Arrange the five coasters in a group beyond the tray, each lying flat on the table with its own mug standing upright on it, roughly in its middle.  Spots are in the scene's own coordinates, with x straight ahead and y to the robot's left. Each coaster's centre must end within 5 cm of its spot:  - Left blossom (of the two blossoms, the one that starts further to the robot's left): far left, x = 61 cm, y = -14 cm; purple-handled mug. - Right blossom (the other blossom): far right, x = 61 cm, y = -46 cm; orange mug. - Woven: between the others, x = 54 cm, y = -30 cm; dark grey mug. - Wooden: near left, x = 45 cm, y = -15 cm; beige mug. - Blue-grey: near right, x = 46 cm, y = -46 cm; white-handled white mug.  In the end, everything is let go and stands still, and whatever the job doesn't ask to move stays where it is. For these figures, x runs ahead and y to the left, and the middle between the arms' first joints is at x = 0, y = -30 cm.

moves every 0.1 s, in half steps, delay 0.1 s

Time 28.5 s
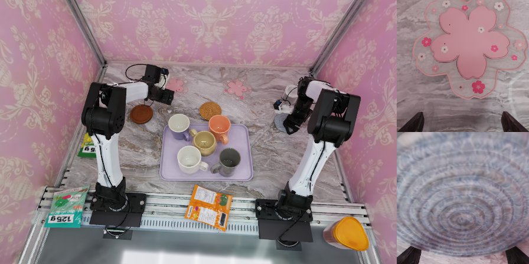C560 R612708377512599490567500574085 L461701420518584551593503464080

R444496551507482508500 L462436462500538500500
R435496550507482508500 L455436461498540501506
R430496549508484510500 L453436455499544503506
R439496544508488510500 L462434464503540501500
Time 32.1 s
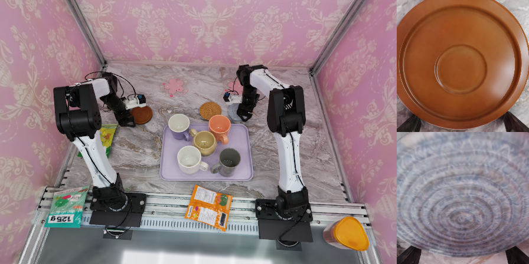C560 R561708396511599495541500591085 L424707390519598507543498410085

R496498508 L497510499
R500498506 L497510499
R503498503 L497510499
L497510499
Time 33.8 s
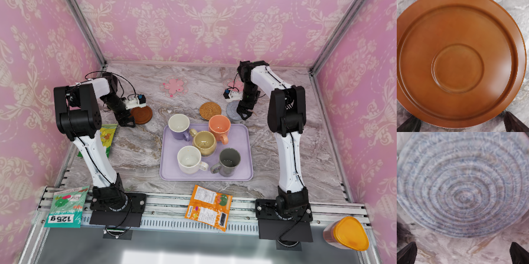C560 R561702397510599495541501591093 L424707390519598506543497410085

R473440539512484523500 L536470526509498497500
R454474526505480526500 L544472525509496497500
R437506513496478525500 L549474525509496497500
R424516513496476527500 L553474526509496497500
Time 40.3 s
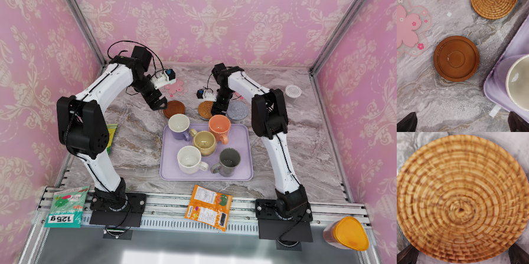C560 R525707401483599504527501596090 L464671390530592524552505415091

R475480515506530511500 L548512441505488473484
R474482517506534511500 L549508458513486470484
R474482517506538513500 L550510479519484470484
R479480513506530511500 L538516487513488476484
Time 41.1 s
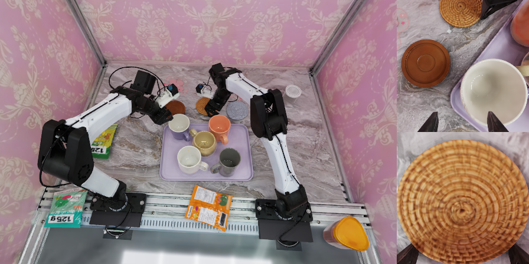C560 R521707404481598512552500585090 L472677376541585532561501421047

R477482525510548511500 L512496511506498492500
R477482527510548511500 L511498509504500492500
R481482530511548509500 L510500503
R483482531511548509500 L509502501
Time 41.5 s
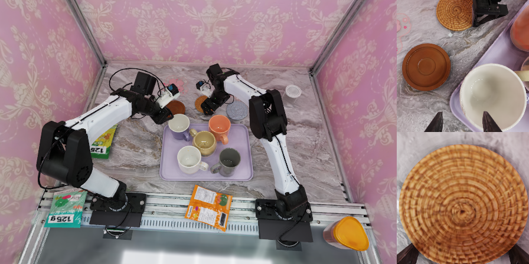C560 R519707405481597518568500573090 L473677377542584535562502421041

R486482534513550508500 L507502502
R489482536513548506500 L506500500
R492482532513538506500 L504500501
R497482533512534504500
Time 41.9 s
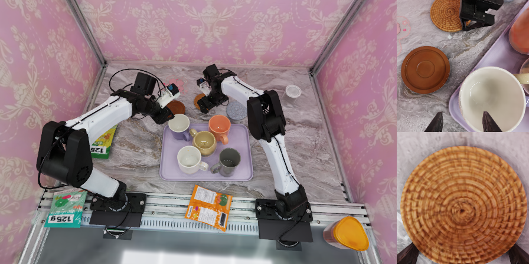C560 R516707408483595524582500557090 L474677377544583535562501421041

R497482535512534504500
R498482537512534504500
R500482538512532504500
R500482538514530504500
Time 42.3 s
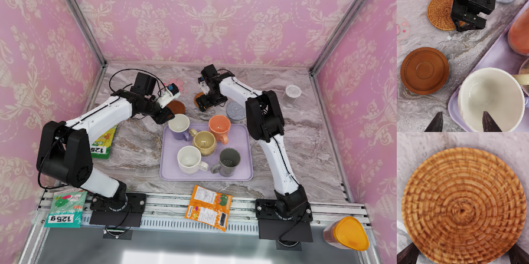C560 R515707409485595528588500548090 L474677377544582535562501421041

R502482531511522502500
R501482527511516502500
R502482525509512501500
R501482523509510501500
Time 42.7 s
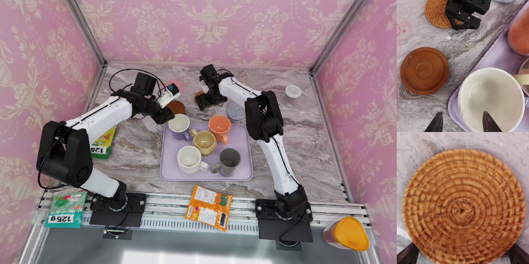C560 R515707411486594530591500541090 L474677377544582535562501421041

R501482523509508501500
R503482520509508501500
R503482520509506501500
R501482516506504500500
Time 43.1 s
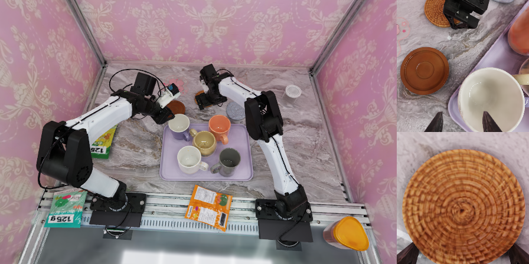C560 R515707412487594532592500539090 L474677377544582535562501421041

R501484515506502500500
R499484511
R499486504
R499486503
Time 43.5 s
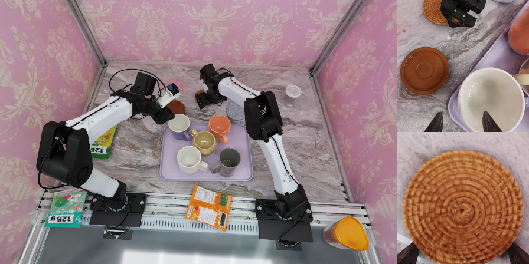C560 R516707413488593533593498538090 L474677377544582535562501421041

R497486503
R497486503
R497486503
R497486503
R499486503
R499488503
R498488501
R496488501
R496488501
R499490503
R498490501
R498490501
R498492501
R498492501
R498492501
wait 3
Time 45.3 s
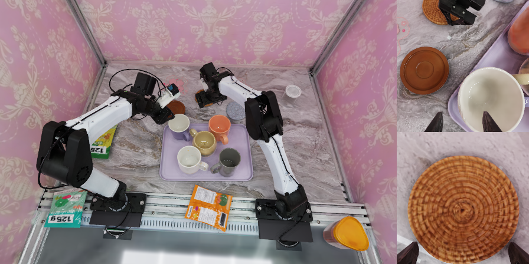C560 R515705414487593534593499538090 L474677377544582535562500421041

hold
R502492495498500501504 L507512508
R504480492 L517524518
R506456485 L526540525
R507436478 L531546534
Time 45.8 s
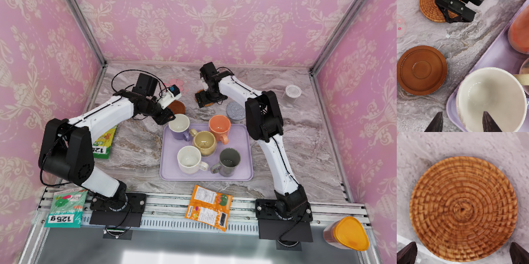C560 R516704413487593534593499538093 L475680377544584533561499421041

R509432478 L526542533506496498500
R509436478 L519538531508496497500
R508460480 L514528527509494497500
R509482478495500498500 L510522524509496497500
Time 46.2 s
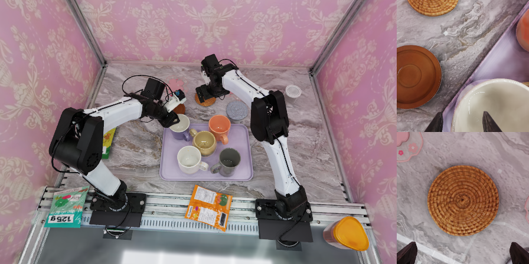C560 R516690412486592537593499538093 L478690379543585531561498420041

R509500482492500496500 L510508522509496497492
R507510485492500496500 L507500521509496497492
R506516485492500496500 L504494518508496497484
R504516488494502496500 L502496512506496498484
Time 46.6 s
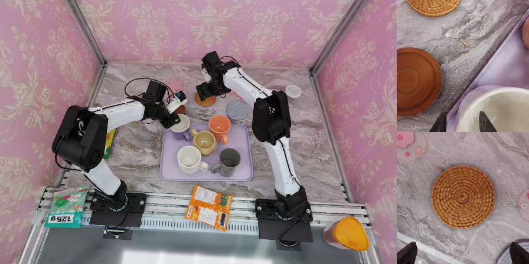C560 R517689411486592537593499538093 L479691380544584533561499421031

R505514490495502498500 L502496512504496499484
R503514490495500498500 L499498511504496499487
R503514490 L499498509504498501489
R503514490 L500500506502498499491
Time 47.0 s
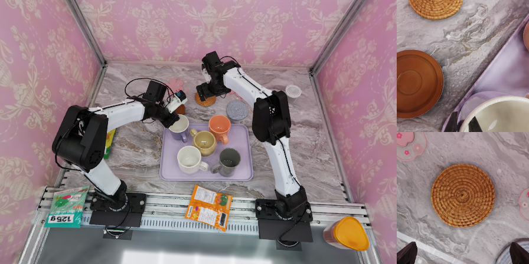C560 R517689411486592536593499538093 L480691381544583534561500421012

R502512493 L500500506502498499495
R502512495 L500500506502498499495
R501508496 L499484504502500499495
R499506498 L499468504
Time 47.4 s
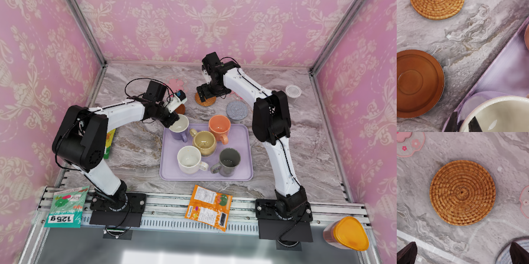C560 R517690410487593535593499538093 L480691381544583535562500422012

R499504498 L501456504
L501446504
L503438503
L508432506505502496490
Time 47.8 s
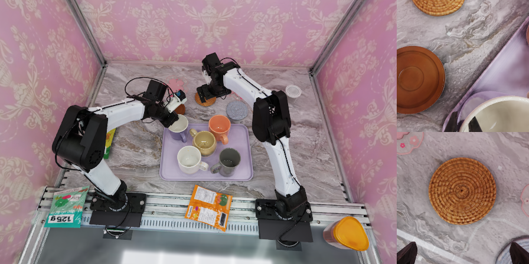C560 R518690410487593534593499538093 L478691380541585533563500422012

L511428509508504493490
L514428510510504492490
L514426510510504492490
L514422510511504490490
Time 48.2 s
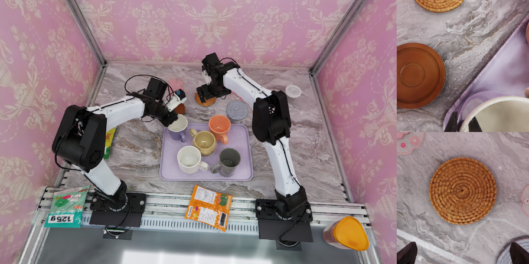C560 R517690410487593534593499538093 L478690380539586531563499422012

L514418510511504490490
L514422510511504490490
L516428509511504490490
L513434508511504490490
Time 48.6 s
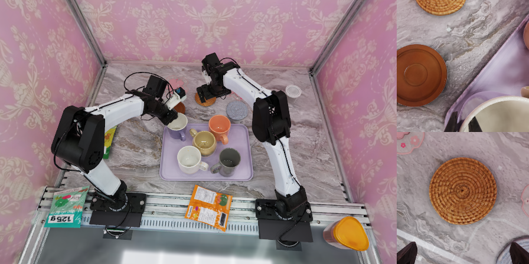C560 R517690410487593534593499538093 L478687381539586531563499423012

L513438508511504490490
L513436508511504490490
L514436510513504489490
L514442510511504490490
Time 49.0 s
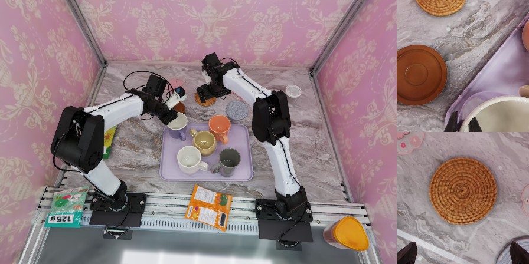C560 R517690410487593534593499538093 L478685381539586532563500423012

L513462506508504491490
L508488499501504496490
L504506494
L502508495
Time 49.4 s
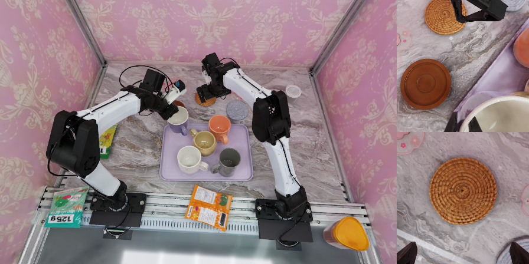C560 R517690410487593534593499538093 L479678382543583536563501422012

L501506497
L500506500
L500506500
L500506500
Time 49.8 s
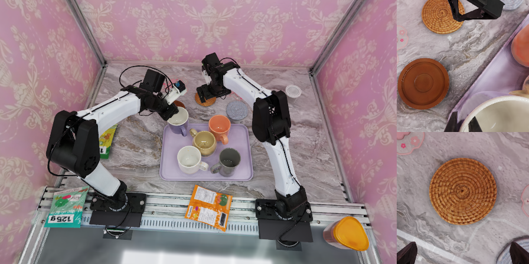C560 R517690410487593534593499538093 L480678382544583535562501422012

L500506500
L500506500
L500506500
L500506500
L500504500
L498506501
R504488494500500500496 L486504513500494500490
R508474487503498501500 L474504524500488500490
R514454474505496502484 L459502546500480500490
R519430464510492503486 L444498566502472499490
R518416466513492506492 L446492576504470499490
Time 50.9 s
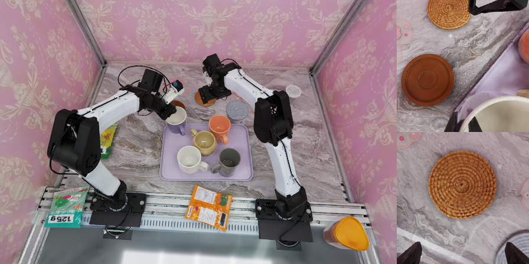C560 R519689407488593534593499538080 L476680384541584535565500424012

R517412464515488507484 L449486585506466498490
R519422457515488507492 L453484590506464500490
R525434449512486504490 L450484595506462500490
R517454464510488503495 L460486575506468500490
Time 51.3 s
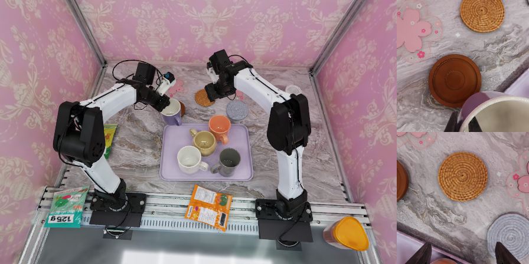C560 R523675398483590540591499541064 L468681397536584541577499436012

R520466459510488505492 L463488576504466501490
R525480449511486507486 L467488583505464502490
R535488431511484507487 L466488598505460502490
R521480457513488506494 L468490572503466503490
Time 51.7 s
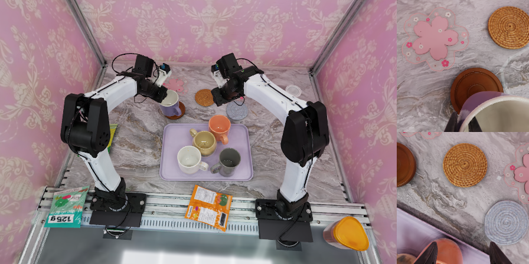C560 R527673388480589541589499546046 L465681409530583547584500446012

R516482467516488509494 L472490571503464501490
R517496469516488509495 L477490575501462502490
R527516450513486506500 L481490593501458502490
R521508468510490505500 L480492572501464504490
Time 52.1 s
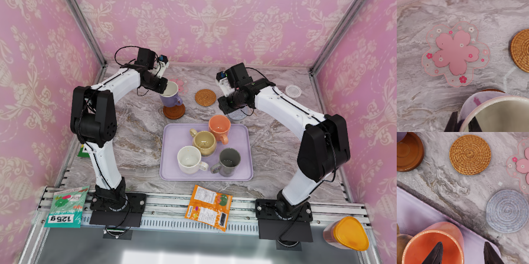C560 R531673379476587544586499550042 L464680421523583551591500459012

R514498480513492508500 L485494567501464504490
R510498486513492508500 L489496567499462504490
R517510475511490507500 L493496585499458504490
R513504483508492506500 L492496564501466504490
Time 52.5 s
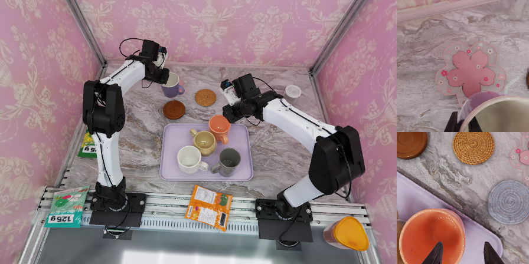C560 R534674374472584547585499553042 L463681434515583554596500473012

R508500491508494506500 L495506548499468504490
R503498497508494506500 L493514536497472503490
R505502496506494504500 L496516544499472504490
R505502496505496502500 L495512535499476504490
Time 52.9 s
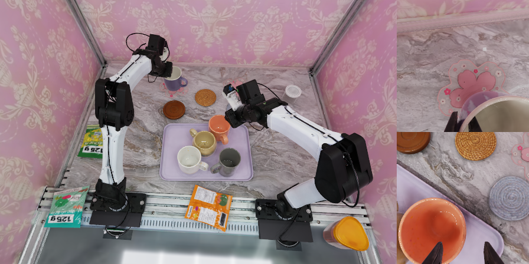C560 R535675372470582548584499554042 L465683442511583555598499482012

R504498501 L490514520499480504490
R503498503 L489512512502484506490
R503496503 L489512510502488506490
R503498503 L489512512504490505490
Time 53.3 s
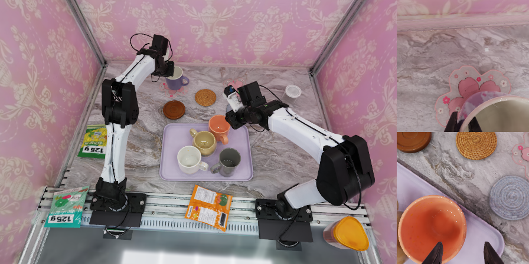C560 R535675371470582549584499554042 L465686444508584554599499487012

L492514513504490505490
L491510516506490504490
L491508518508490504490
L491508518508490504490
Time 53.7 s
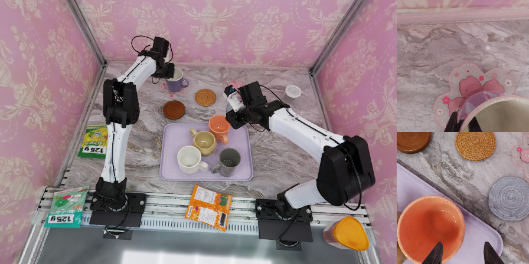C560 R536675372469581549583498555042 L465690444507585552599500487012

L491504518508492504490
L490502514506492504490
L489502512506492504490
L489498512506492504490
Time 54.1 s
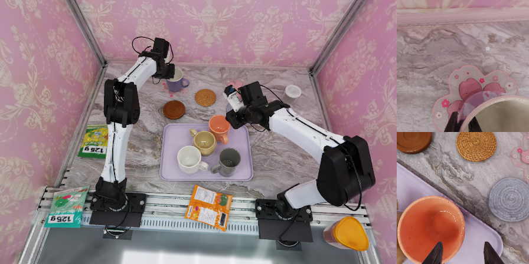C560 R535675372469581549583499556042 L465691445507585553599499488012

L489494512508492504490
L489494512506492504490
L491496510506492504490
L494498506503494503490
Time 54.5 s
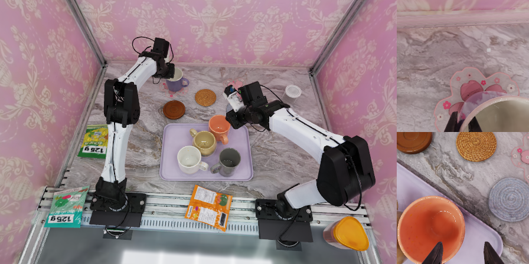C560 R535675372469581549583499556042 L464690446505584554599501490012

L498498505
hold
hold
hold
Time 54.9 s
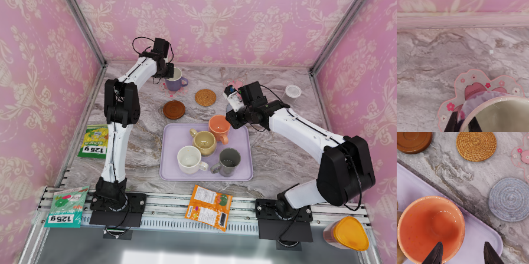C560 R535675372469581549583499556042 L463691446503583555600502492012

L503496501
L503496501
L503496501
L503496501
L503496501
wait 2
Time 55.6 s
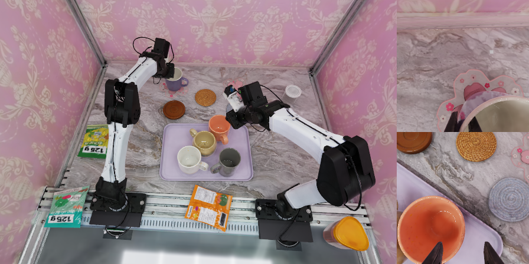C560 R535675372469581549583499556042 L464690446503583555600502492012

hold
hold
L500500500500500500524
L500500500500500500524
L499500498500500500519
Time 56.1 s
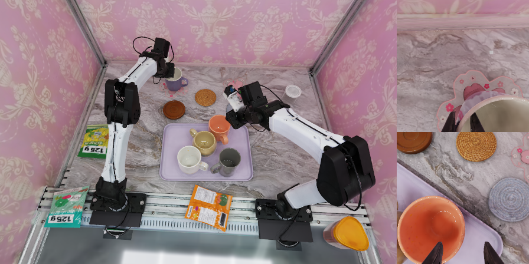C560 R535675372469581549583499556042 L464689447503582557600502492025

L496514489
L494520483490500501500
L494520483490500501500
L494520483491500503500
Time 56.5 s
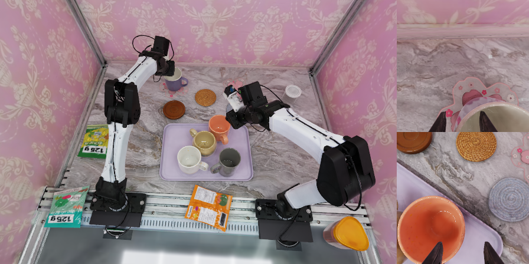C560 R535675372469581549583499556042 L464688448504581559600501492035

L495518485492500503500
R493512511 L494502481494500502500
R488522521 L495480480
R481538532 L498442475
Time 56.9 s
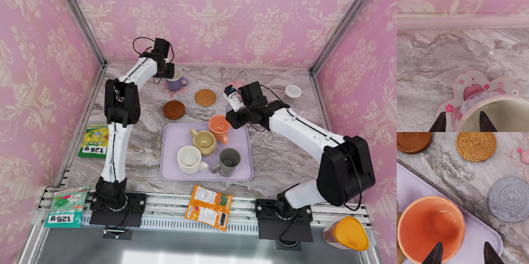C560 R535675372468581550583498556042 L463691446503584555600502492035

R478556539 L499402473
R479546532 L499402477
R482540527 L500402477506500498500
R484540522 L502412474
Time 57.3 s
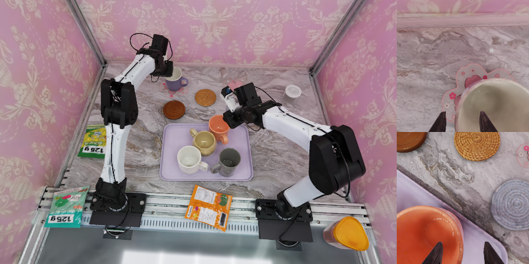C560 R533682376469582549583498556042 L463682442503584555600502492035

R487544517 L502426476
R489550512 L504424482
R491534510498500501492 L506430492508500497500
R491520510500500500492 L506438498509500497500
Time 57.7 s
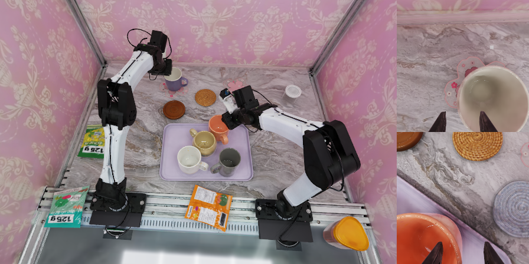C560 R533687378469581549583498556038 L462678439502586552600502492035

R490512508500500500484 L505446502510500499500
R491512505498500501484 L505452502510502499500
R493514504498500501484 L506452504512502498500
R495514504498500501486 L506450504512502498500
